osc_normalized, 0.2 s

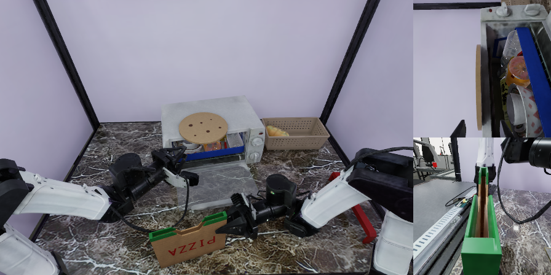R 120 -5 123, -28 96 -9, 96 28 -2, 15. L 320 95 204, 74 -67 -1, -2 0 -100, 32. Camera -159 22 684, 75 0 -66, -2 -100 -2

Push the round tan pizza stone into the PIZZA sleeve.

[0.000, 0.000, 0.000, 0.000, 0.000, 0.000, 1.00, 0.001, 0.001, 0.004, 0.000, 0.000, 0.000, 0.33]
